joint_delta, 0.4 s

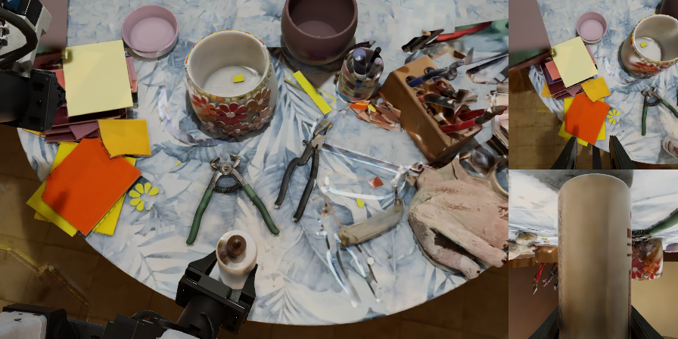R joints 85 106 62 -64 62 -69, 170 -4 107, 87 -22 -45, 25 97 0, 57. L joints 5 78 92 -75 4 5, 304 265 294, 50 -2 -87, -2 -100 1, 32. Camera 60 -55 870, 32 7 -94, 20 -98 0

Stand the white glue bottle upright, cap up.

R503510502495516501459 L500500500500500500501
